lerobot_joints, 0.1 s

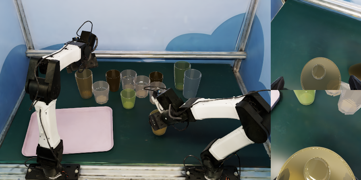R joints 50 64 29 -16 14 14, 219 -110 88, 58 32 -75, 50 -87 1, 81. L joints -15 102 86 -38 -25 -30, 462 254 190, 62 27 -74, 39 -92 0, 98. Camera -622 -20 963, 76 1 -65, 2 -100 0
{"right_j1.pos": 49.6, "right_j2.pos": 63.6, "right_j3.pos": 29.3, "right_j4.pos": -15.7, "right_j5.pos": 13.8, "right_j6.pos": 13.9, "right_grip.pos": 83, "left_j1.pos": -15.2, "left_j2.pos": 102.1, "left_j3.pos": 86.4, "left_j4.pos": -38.3, "left_j5.pos": -24.6, "left_j6.pos": -29.8, "left_grip.pos": 100}

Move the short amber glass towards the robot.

{"right_j1.pos": 49.3, "right_j2.pos": 63.3, "right_j3.pos": 30.0, "right_j4.pos": -14.9, "right_j5.pos": 11.9, "right_j6.pos": 12.6, "right_grip.pos": 76, "left_j1.pos": -15.2, "left_j2.pos": 102.1, "left_j3.pos": 86.4, "left_j4.pos": -38.3, "left_j5.pos": -24.6, "left_j6.pos": -29.8, "left_grip.pos": 100}
